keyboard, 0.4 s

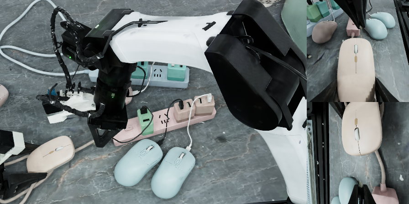R -105 660 296, -24 87 -43, -15 41 90, 7. L -233 688 259, 85 43 30, 33 1 -94, 60. Camera 724, 0 87 50, 100 0 0

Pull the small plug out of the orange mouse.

R> d1 f1 s1 x7 L> a2 x40
